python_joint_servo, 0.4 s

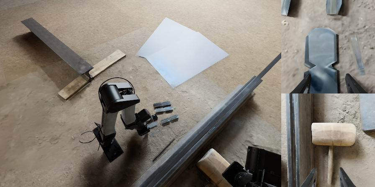R joints 34 90 91 -71 12 28, 308 -148 325, 39 1 -92, 6 -100 1, 39. L joints -8 106 13 29 0 5, 242 277 9, 43 -6 -90, -22 -97 -5, 60. Camera 12 16 902, 34 46 -82, 81 -59 0
right.servo_j([0.592, 1.570, 1.587, -1.240, 0.215, 0.490])
right.gripper.move(0.039)
left.servo_j([-0.135, 1.854, 0.218, 0.514, -0.006, 0.091])
left.gripper.move(0.060)

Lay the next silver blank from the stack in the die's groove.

right.gripper.move(0.040)
left.servo_j([-0.130, 1.791, 0.223, 0.435, -0.025, 0.090])
